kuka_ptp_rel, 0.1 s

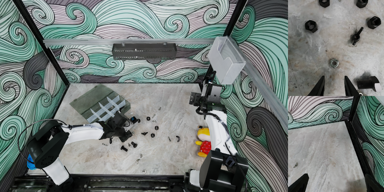R joints -14 78 66 -27 -3 -2, 400 -400 245, 76 -15 -64, -20 -98 0, 92. L joints -43 101 52 -10 4 7, 282 18 42, 32 -41 -85, -79 -62 0, 32. Camera -109 -85 866, 64 1 -76, 1 -100 -1

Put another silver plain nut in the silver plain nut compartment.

L: PTP_REL {A1 -0.01, A2 0.80, A3 0.18, A4 0.59, A5 -0.01, A6 -0.01}
L: GRIP(32.5)
